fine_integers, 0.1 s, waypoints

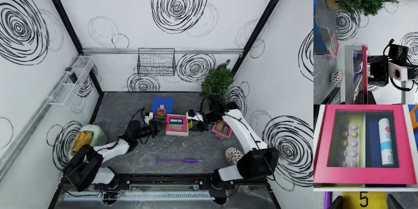R 261 -151 226, 5 68 -74, 100 -8 -1, 56. L 267 1 234, 36 -93 -2, 1 -1 100, 4. Camera -126 52 888, 64 0 -77, 0 -100 1
26052,-15081,22568,-18717,-17112,-7164,5578,26731,74,23364,15682,2985,2838,397

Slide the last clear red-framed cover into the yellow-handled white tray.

26018,-14877,22565,-18526,-17126,-7181,4118,26359,-611,23608,15773,2672,2617,0
